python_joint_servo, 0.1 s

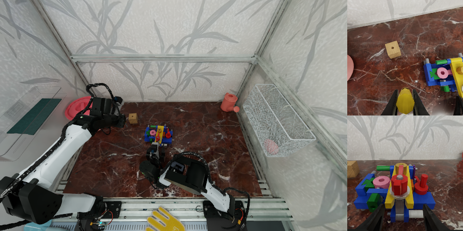R joints 68 130 55 61 75 11, 311 32 74, 99 -13 -6, -13 -99 2, 56. L joints -13 83 77 -41 -1 1, 391 217 232, 66 -15 -74, -22 -97 -1, 17. Camera -53 -57 797, 64 0 -77, 0 -100 0
right.servo_j([1.188, 2.266, 0.967, 1.064, 1.311, 0.198])
right.gripper.move(0.056)
left.servo_j([-0.232, 1.448, 1.337, -0.721, -0.009, 0.010])
left.gripper.move(0.017)

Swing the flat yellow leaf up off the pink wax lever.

right.servo_j([1.168, 2.275, 0.983, 1.112, 1.268, 0.164])
left.gripper.move(0.011)
